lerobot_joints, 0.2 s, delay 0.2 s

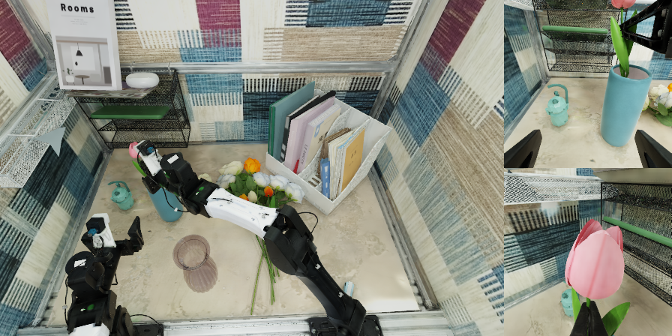R joints 55 135 121 7 2 0, 407 266 278, 59 80 -13, 80 -60 -2, 4. L joints 11 20 7 8 11 1, 265 324 197, 100 1 -10, 1 -100 0, 92. Camera -109 -34 886, 63 -3 -78, -4 -100 0
{"right_j1.pos": 54.7, "right_j2.pos": 134.7, "right_j3.pos": 121.1, "right_j4.pos": 7.3, "right_j5.pos": 1.8, "right_j6.pos": 0.4, "right_grip.pos": 4, "left_j1.pos": 11.1, "left_j2.pos": 19.5, "left_j3.pos": 7.1, "left_j4.pos": 8.1, "left_j5.pos": 10.7, "left_j6.pos": 0.8, "left_grip.pos": 100}

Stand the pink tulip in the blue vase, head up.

{"right_j1.pos": 54.5, "right_j2.pos": 137.2, "right_j3.pos": 123.7, "right_j4.pos": 7.4, "right_j5.pos": 1.5, "right_j6.pos": 1.4, "right_grip.pos": 0, "left_j1.pos": 11.1, "left_j2.pos": 19.5, "left_j3.pos": 7.1, "left_j4.pos": 8.1, "left_j5.pos": 10.7, "left_j6.pos": 0.8, "left_grip.pos": 100}
